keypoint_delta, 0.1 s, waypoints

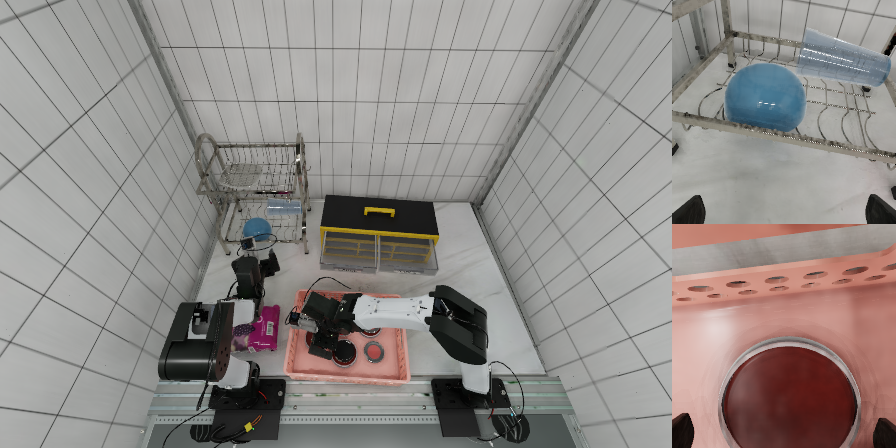R -47 851 271, -34 94 5, 18 1 98, 92. L -256 768 512, -12 33 94, 98 -12 17, 92. Camera 886, 0 77 64, 100 0 0

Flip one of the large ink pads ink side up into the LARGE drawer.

R500521499498500504501498503 L514483475518482498521505510
